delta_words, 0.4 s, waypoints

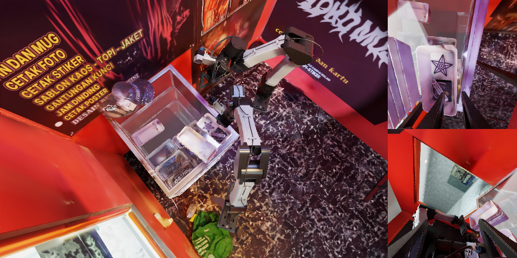R 58 739 421, -50 -10 -86, -47 87 17, 91. L 134 943 329, -27 96 7, 66 13 74, 31. Camera 1022, 0 96 29, 100 0 0

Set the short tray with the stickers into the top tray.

R right 0 tipaway 0 open 1 L right 1 down 40 near 1 tipnear 4 ccw 1 open 1
